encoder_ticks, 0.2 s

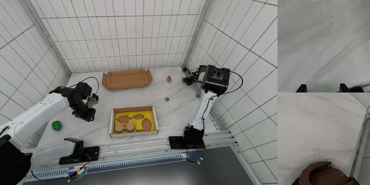R joints -24 127 82 0 -27 -57, 519 -507 29, 77 9 -63, 43 -80 41, 55. L joints -18 63 49 -70 -1 7, 168 252 105, 9 0 -100, -43 -90 -4, 39. Camera -164 -1 675, 66 -7 -75, -11 -99 0
1780,3491,2976,2052,1740,1403,55,1838,2767,2603,1249,2033,2129,39

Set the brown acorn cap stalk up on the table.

1780,3491,2975,2052,1740,1403,46,2031,2773,2603,1222,1966,2116,38
